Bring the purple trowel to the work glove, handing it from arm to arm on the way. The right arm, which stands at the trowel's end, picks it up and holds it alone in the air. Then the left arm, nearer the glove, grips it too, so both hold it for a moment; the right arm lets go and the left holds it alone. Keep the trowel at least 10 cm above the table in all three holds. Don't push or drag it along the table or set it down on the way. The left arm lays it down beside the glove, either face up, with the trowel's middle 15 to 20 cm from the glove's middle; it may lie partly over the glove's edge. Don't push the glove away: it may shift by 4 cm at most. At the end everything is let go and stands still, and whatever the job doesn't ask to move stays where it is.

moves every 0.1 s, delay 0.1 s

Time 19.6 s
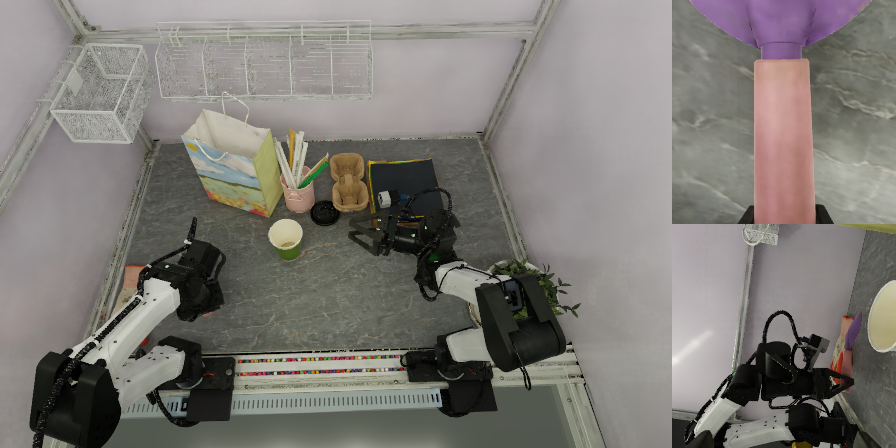C558 R506682359402497521500599514069 L417730330488598516592505538026

L506519515506500498490
L506512513506500499490
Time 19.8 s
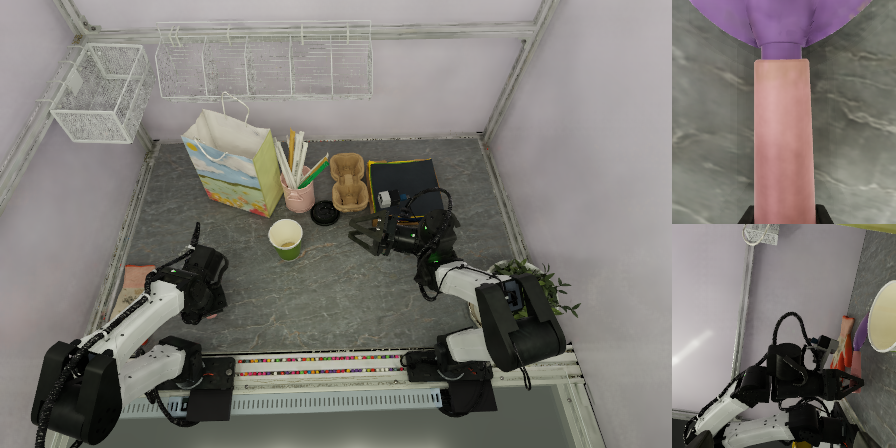C558 R506682359402497521500599514069 L418735331488598517592504538026

L505505511505500499490
L504502508503500499490
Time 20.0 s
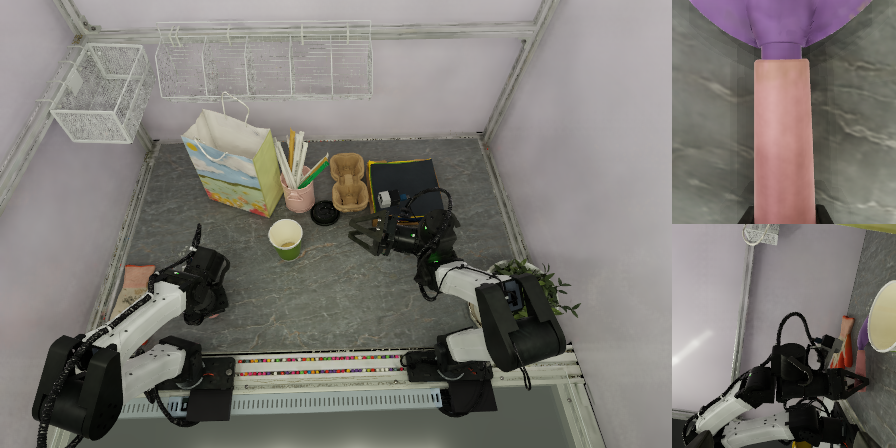C558 R506682359402497521500599514069 L418736332489597519592503538026

L502501505
L502501503
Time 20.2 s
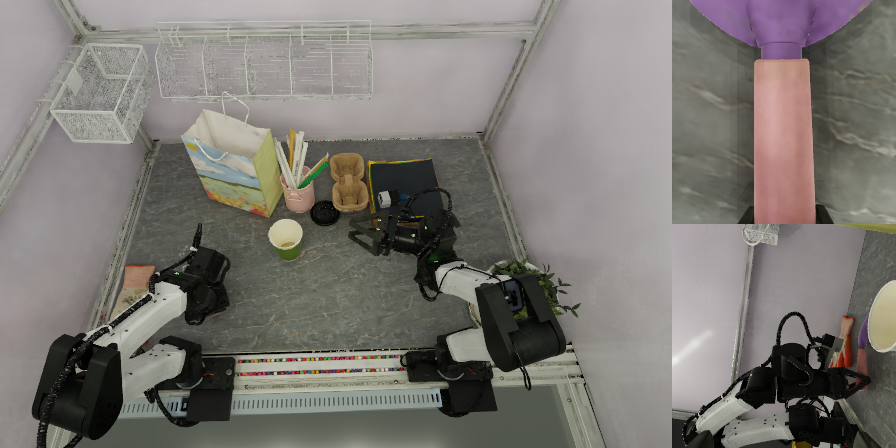C558 R506682359402497521500599514069 L418736333489597521592502538026

L502501502
L502501501
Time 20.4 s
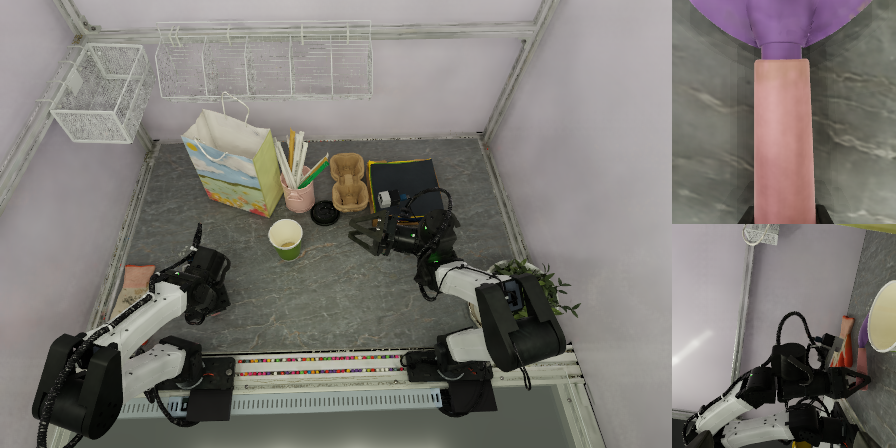C558 R506682359402497521500599514069 L419736333489597521592502538026

L502501501
hold
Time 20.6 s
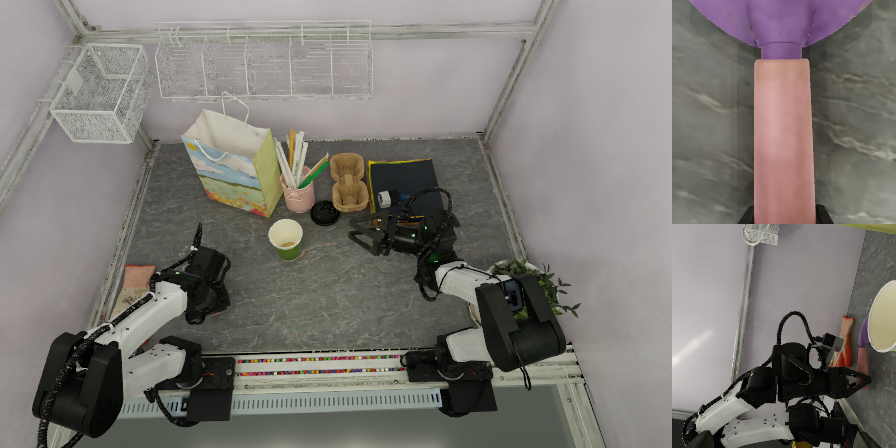C558 R506682359402497521500599514069 L419736333489597521592502539026

L501500501500500500530
L501500500500500500530
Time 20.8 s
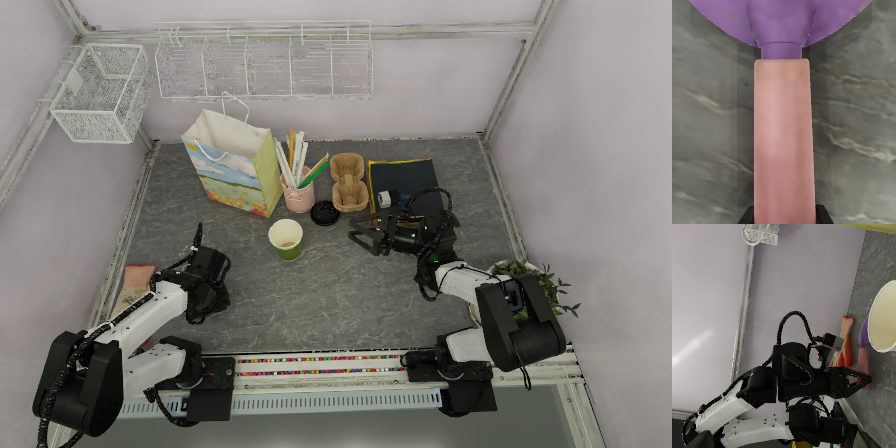C558 R506682359402497521500599514069 L419736334489597521592502539029

L501500500500500500525
hold
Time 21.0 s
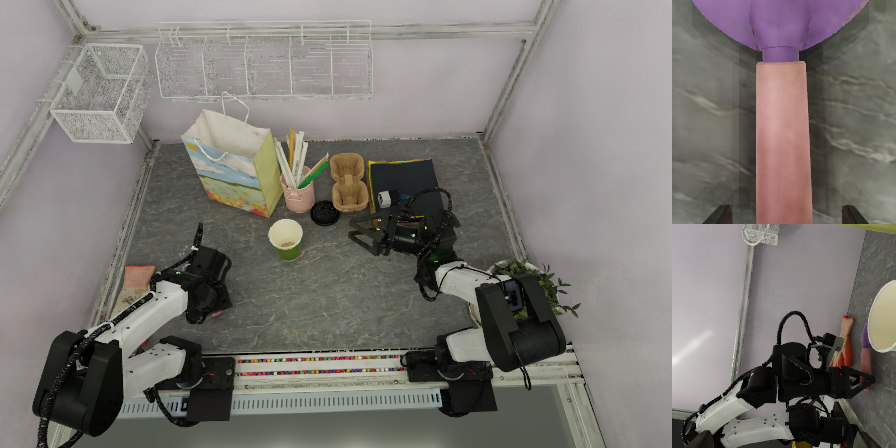C558 R506682359402497521500599514069 L419736334490597521592502539054

hold
hold
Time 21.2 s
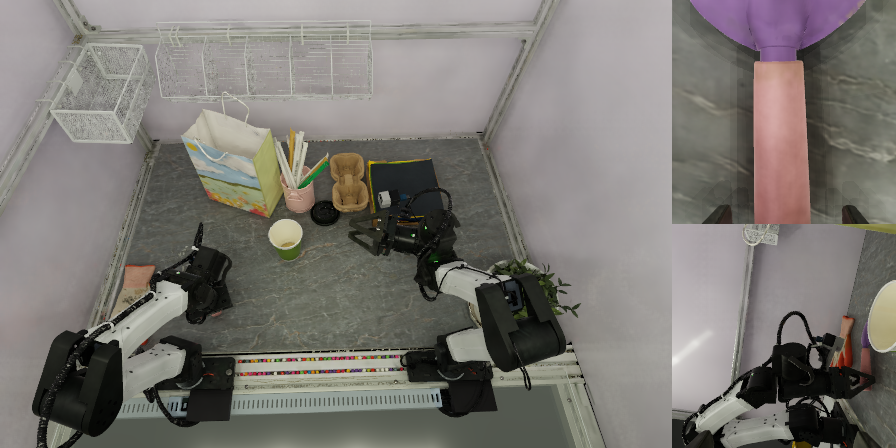C558 R506682359402497521500599514069 L419736334490597521592502539054

L499487499
L499474499
L500453500
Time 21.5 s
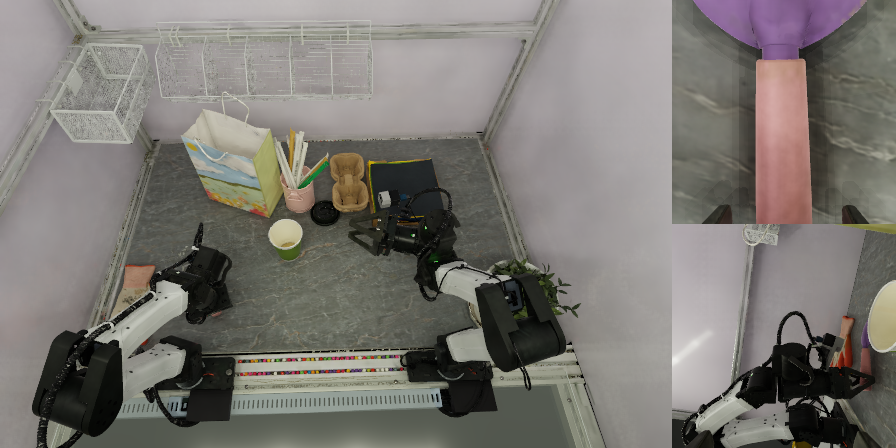C558 R506682359402497521500599514069 L419734334489597521592502539054

L499438499
L498448494
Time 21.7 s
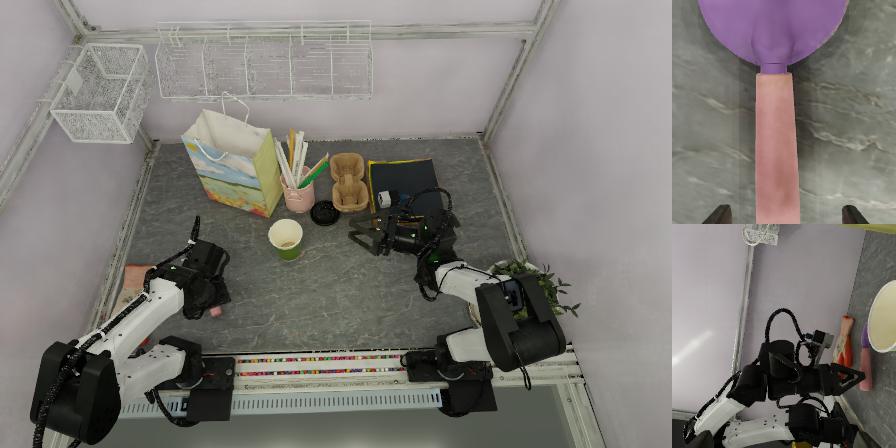C558 R506682359402497521500599514069 L420724337491596525592499539054

L496463487495501502500
L494485483493501502500
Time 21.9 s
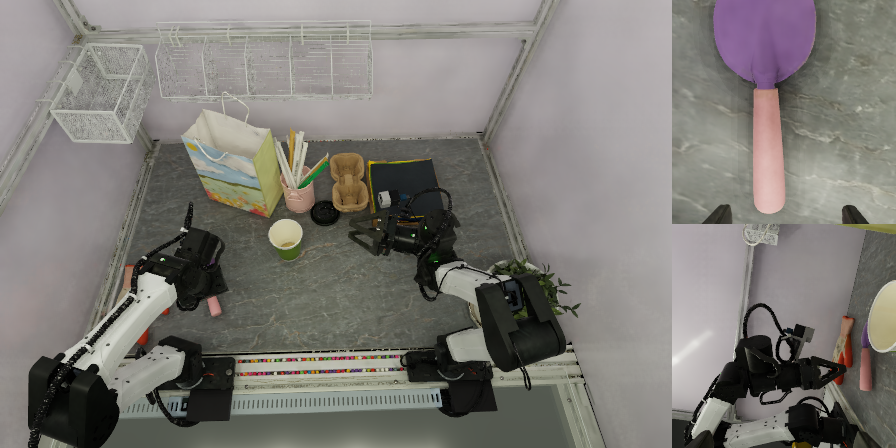C558 R506682359402497521500599514069 L420716337491596526592498539054

L495494485494501502500
L497496491496501501500
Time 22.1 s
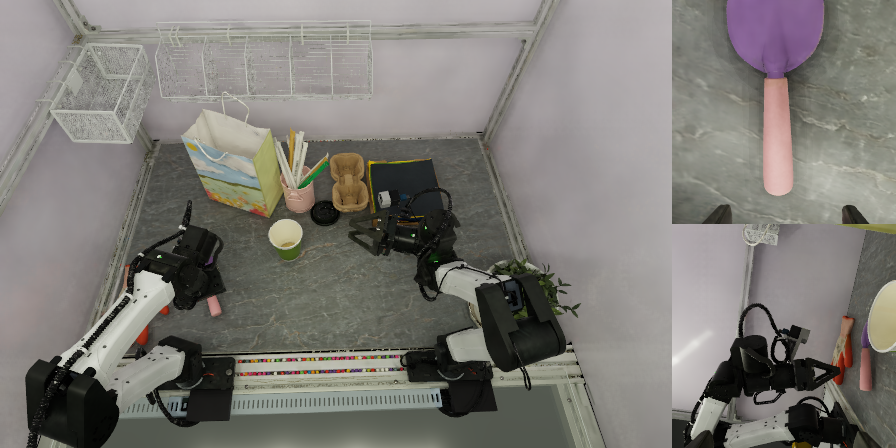C558 R506682359402497521500599514069 L419716335490597522592501539054

L499496495
L499495497
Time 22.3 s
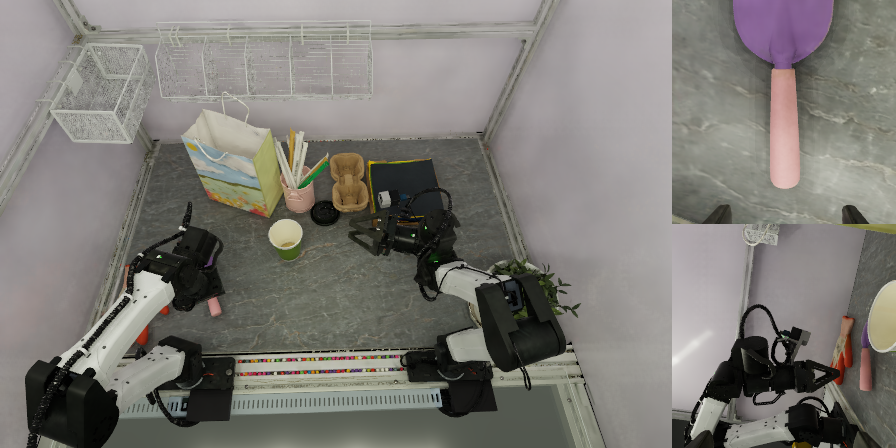C558 R506682359402497521500599514069 L419716334489597521592502539054

L500495499
L500496499
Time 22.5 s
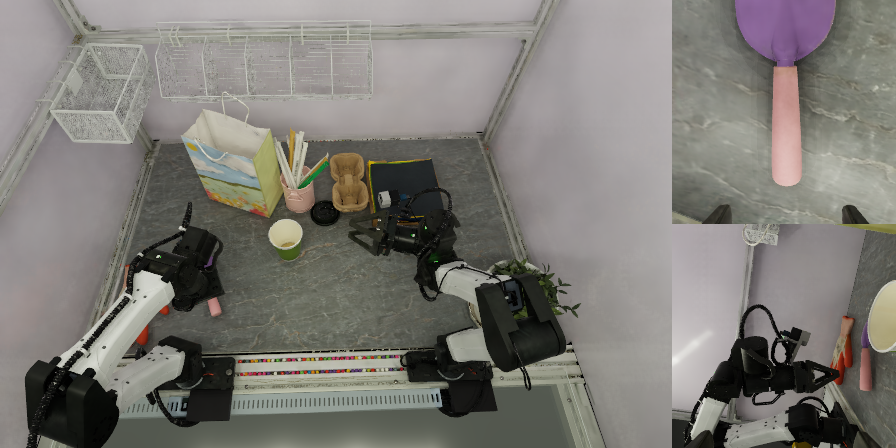C558 R506682359402497521500599514069 L419715334489597521592502539054

L500498499
hold
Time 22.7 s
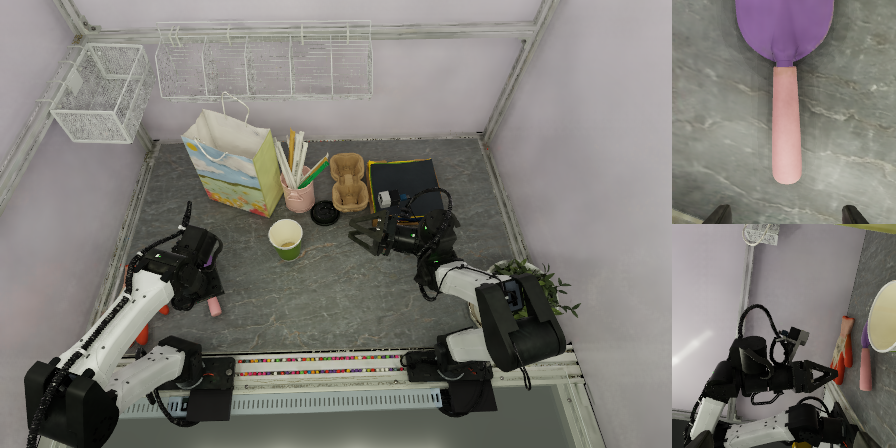C558 R506682359402497521500599514069 L419715334489597521593502538054

hold
hold
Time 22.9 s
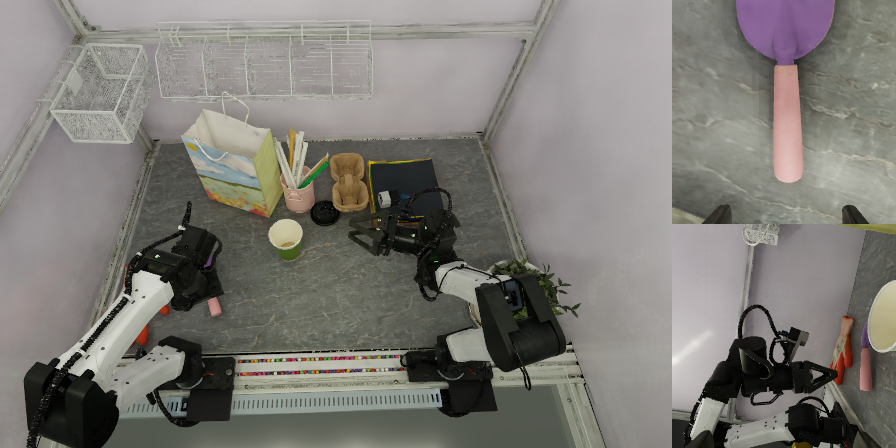C558 R506682359402497521500599514069 L419715333489597521593502537054

hold
hold
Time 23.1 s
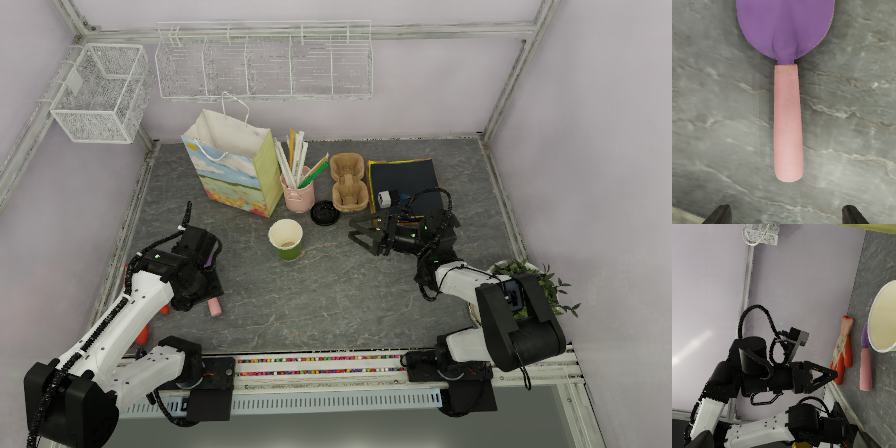C558 R506682359402497521500599514069 L419715333489597520593502537054

hold
hold
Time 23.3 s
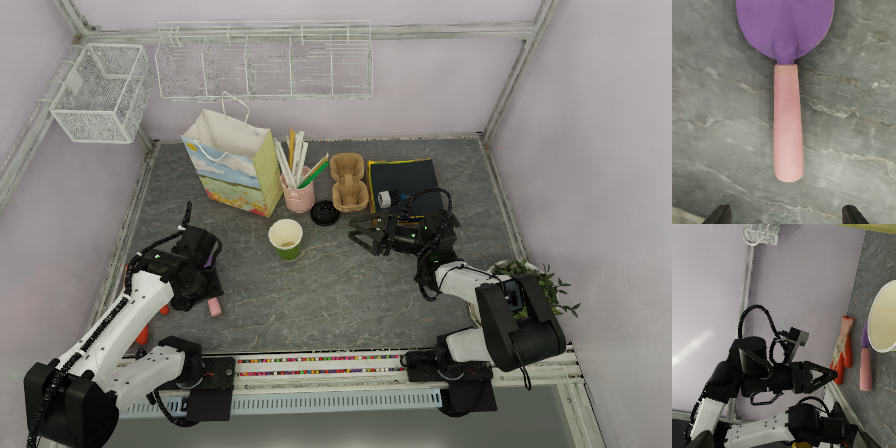C558 R506682359402497521500599514069 L419715333489597521593502537054

hold
hold
